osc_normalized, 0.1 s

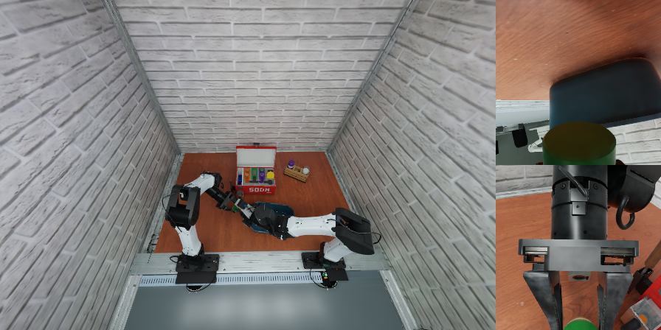R 208 104 164, 58 74 -34, 81 -56 17, 23. L 239 126 93, -35 -70 -63, 81 -56 18, 36. Camera -124 69 906, 63 -1 -77, -2 -100 0

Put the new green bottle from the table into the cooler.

[-0.010, 0.007, 0.005, 0.001, 0.004, 0.017, 1.00, 0.000, 0.000, 0.000, 0.000, 0.000, 0.000, 1.00]
